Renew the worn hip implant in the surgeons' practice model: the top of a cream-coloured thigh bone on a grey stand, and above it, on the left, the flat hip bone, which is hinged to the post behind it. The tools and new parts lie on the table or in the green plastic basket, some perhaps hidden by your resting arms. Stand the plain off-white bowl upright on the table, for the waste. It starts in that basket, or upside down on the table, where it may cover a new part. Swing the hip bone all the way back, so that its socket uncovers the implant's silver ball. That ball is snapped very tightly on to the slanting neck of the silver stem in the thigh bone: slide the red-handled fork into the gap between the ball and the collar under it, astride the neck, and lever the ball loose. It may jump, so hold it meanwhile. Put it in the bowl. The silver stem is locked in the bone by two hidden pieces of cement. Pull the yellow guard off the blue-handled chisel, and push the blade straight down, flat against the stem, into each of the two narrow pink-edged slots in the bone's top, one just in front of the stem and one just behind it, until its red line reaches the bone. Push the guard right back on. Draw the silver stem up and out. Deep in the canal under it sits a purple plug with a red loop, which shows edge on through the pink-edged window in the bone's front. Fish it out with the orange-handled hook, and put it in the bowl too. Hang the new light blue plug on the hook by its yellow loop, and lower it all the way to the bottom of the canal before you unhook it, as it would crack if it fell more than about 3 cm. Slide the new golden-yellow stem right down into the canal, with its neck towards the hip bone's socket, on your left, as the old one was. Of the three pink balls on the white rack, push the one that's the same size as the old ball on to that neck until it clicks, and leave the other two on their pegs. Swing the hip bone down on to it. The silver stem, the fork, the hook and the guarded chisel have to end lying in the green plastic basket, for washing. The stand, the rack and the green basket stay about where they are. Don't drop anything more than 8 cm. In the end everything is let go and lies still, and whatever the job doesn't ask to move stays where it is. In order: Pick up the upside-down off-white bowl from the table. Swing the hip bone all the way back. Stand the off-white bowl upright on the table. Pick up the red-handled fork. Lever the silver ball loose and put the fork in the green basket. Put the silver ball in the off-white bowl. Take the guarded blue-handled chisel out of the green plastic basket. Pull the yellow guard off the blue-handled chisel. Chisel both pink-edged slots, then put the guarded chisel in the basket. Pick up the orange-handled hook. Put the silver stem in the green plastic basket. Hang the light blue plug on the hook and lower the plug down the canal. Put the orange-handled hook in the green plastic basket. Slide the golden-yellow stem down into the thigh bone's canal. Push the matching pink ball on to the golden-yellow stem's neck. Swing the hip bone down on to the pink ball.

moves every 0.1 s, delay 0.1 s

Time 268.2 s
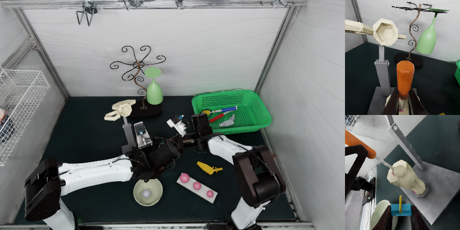C549 R491681364407535504526561575027 L471665367469523592594491533016

L490527500491501507490
L492526500491501509490
L493526500491502509490
L493526500491502510490
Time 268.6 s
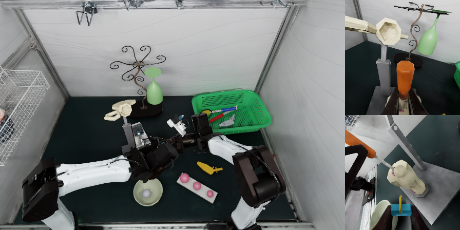C549 R491681364407535504526561575027 L470665367469523592593488534016

L493526500491502510490
L494526500490502510490
L495526500490502510490
L495526500490502510490
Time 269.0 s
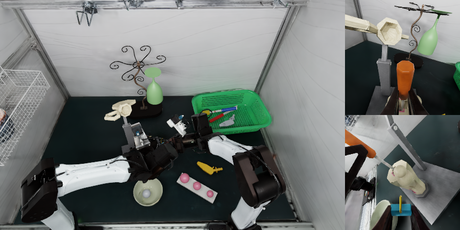C549 R491681364407535504526561575027 L469665367470523592593487534016

L494526500490502511490
L495526500490502511490
L495526500490502510490
L495526500490502511490
L500500500500500500490
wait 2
L498501502
L497501503498500501490
L496501503497500501490
L497499503496501500490
L497498503495502500490
L497496502495502501490
L497494501495502503490
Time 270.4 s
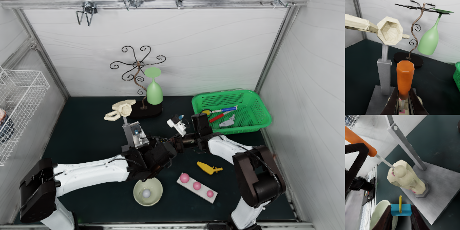C549 R491681364407535504526561575027 L468665368471526592593485534016

L499494500496501504490
L500493498497501506490
L501494498498501506490
L502494497499501505490
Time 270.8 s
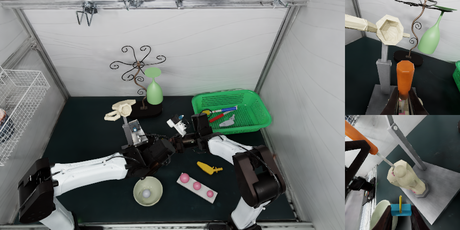C549 R491681364407535504526561575027 L468665369471529591593486534016

L502496498500500505490
L502498498500500505490
L502499498500500505490
L501501498500500506490
L501501498499500506490
L501502497499500506490
L501502497499500506490
L501501498499500506490
L501501498499501506490
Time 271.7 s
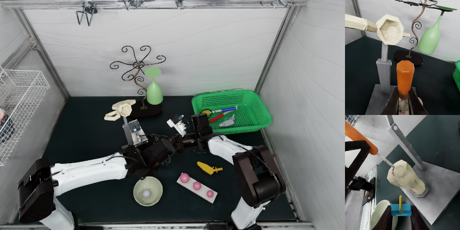C549 R491681364407535504526561575027 L468665369471529591593485534016

L501501498499501506490
L501501498499501506490
L501501498499501506490
L501501498499501505490
L500502498499501504490
L499502498499500504490
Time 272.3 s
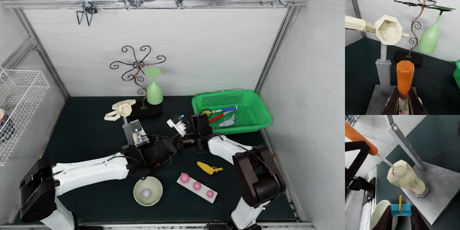C549 R491681364407535504526561575027 L469665369471528592593487534016

L499502498499500503490
L499502499499500503490
L498502499
L498502499
